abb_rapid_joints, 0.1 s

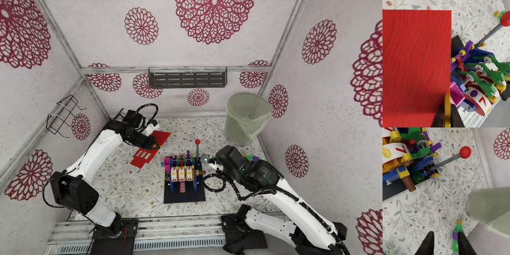R joints 46 54 73 -74 20 -30, 187 -190 296, 64 15 -76, 74 -38 55, 28. L joints -18 95 92 -66 30 4, 318 109 239, 13 -57 -81, -51 -74 44, 6. Camera -116 -46 884, 65 -3 -76, -4 -100 0
T_ROB_R: MoveAbsJ [45.9,54.4,73.2,-74.5,19.9,-30.0], vmax, fine, tool0;
T_ROB_R: g_MoveTo 28.5;
T_ROB_L: MoveAbsJ [-18.3,94.8,91.7,-66.4,30.4,4.1], vmax, fine, tool0;
T_ROB_L: g_MoveTo 6.0;

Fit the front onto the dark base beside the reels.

T_ROB_R: MoveAbsJ [52.1,53.9,73.8,-72.8,24.7,-34.5], vmax, fine, tool0;
T_ROB_R: g_MoveTo 27.4;
T_ROB_L: MoveAbsJ [-23.7,90.1,93.4,-63.2,28.7,-13.0], vmax, fine, tool0;
T_ROB_L: g_MoveTo 0.0;
